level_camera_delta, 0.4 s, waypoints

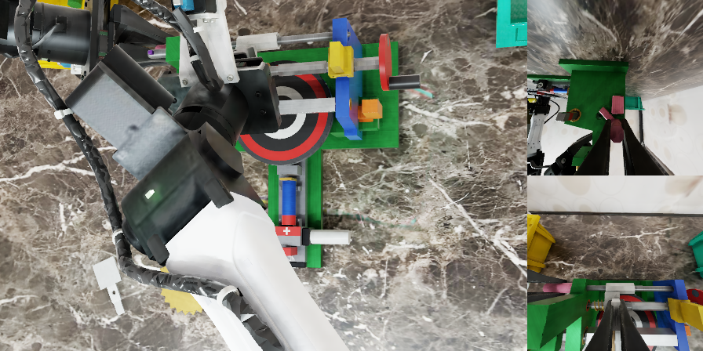R -207 556 161, -1 74 67, 100 1 1, 10. L -305 584 187, 73 68 -3, 0 4 100, 15. Camera 692, -31 95 8, 95 32 0

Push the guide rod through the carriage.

R500500499500500500513 L506500500540500498485
